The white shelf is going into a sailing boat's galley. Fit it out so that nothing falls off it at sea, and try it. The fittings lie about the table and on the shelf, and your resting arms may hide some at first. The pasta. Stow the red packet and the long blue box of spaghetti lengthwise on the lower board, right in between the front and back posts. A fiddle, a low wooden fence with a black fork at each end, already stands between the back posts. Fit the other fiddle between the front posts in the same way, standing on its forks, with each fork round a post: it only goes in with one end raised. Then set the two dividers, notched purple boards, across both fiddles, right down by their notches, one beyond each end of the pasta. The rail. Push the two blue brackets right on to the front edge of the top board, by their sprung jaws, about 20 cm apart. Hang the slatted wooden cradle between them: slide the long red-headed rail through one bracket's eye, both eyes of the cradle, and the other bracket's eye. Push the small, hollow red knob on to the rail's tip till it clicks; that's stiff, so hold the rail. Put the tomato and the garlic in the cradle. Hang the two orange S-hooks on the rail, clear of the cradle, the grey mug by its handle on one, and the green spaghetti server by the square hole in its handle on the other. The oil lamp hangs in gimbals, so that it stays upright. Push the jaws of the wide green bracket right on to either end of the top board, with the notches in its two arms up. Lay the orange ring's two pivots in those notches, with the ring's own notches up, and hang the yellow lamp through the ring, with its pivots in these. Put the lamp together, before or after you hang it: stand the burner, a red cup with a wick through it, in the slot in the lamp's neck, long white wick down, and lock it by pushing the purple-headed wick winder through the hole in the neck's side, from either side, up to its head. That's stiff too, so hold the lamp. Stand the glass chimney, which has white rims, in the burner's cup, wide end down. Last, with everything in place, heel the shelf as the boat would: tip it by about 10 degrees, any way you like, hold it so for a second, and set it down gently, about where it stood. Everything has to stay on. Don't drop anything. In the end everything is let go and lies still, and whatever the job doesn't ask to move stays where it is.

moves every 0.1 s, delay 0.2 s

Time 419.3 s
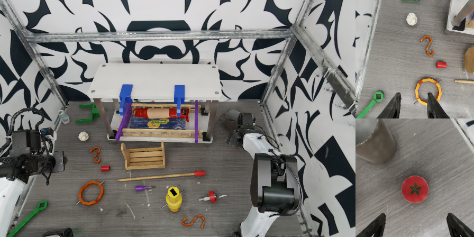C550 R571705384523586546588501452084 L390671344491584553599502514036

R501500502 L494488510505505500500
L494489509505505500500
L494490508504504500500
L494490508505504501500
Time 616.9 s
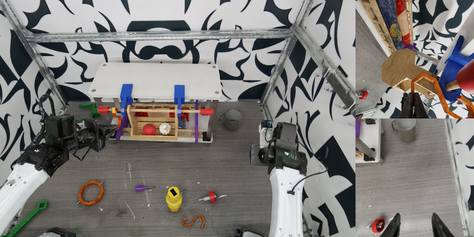C550 R570667349505582556600500492044 L444648365560542568504413550004

L498486502504499499498
L498487502504499499498
L498487502504499499498
L498487502504499499498
L498487501504499499498
L497487501504499499498
L498488501504499500498
L498488501503499500498
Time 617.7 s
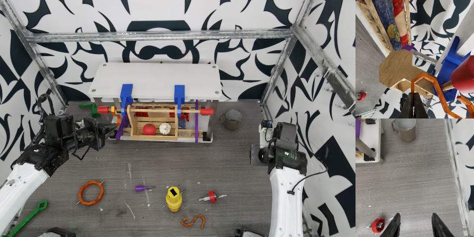C550 R570667349505582556600500492044 L444647365560541569504413549004

L498488501503499500498
L498489501503499500498
L498491500
L498493500
L498493500
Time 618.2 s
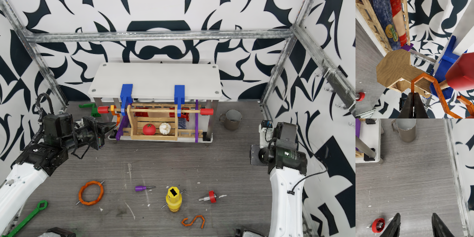C550 R570667349505582556600500492044 L444646366560540569503412548004

L498493500
L498492500
L498493500
L498493500
L498493500
L499493500
L498493500
L498494500
L499494500
L499494500
L498494500
L498494500
L499494500
L499494500
L498493499
L497492498503498499498
L497492498502498499498
L497492498
L498495498
L498497499
L499497499
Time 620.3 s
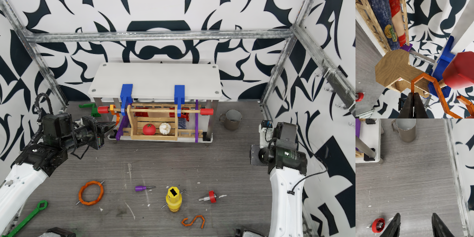C550 R570667349505582556600500492044 L443645366560539570503412547004

L499497499
L499497499
L499498498
L499498498
